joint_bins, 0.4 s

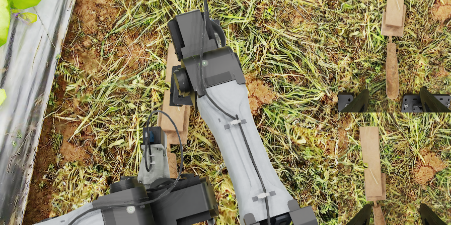R joints 24 95 81 -68 7 22, 307 -66 140, 17 -6 -98, 3 -100 7, 70. L joints -67 68 57 -66 -15 -76, 128 -13 144, 32 -10 -94, 15 -98 16, 73. Camera 61 -30 1044, 22 3 -98, 12 -99 0

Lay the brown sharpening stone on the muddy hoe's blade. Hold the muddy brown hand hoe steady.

129 128 129 128 129 129 194 128 128 128 129 128 128 204
